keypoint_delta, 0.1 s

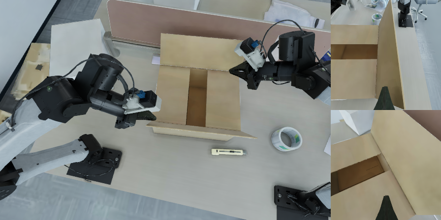R 228 527 347, -68 61 40, 52 1 85, 0. L -39 487 165, 78 61 -13, -14 -4 -99, 0. Camera 749, 0 93 36, 100 0 0

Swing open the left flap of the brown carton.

R479497476496508470490508473 L503481499502500502502499502
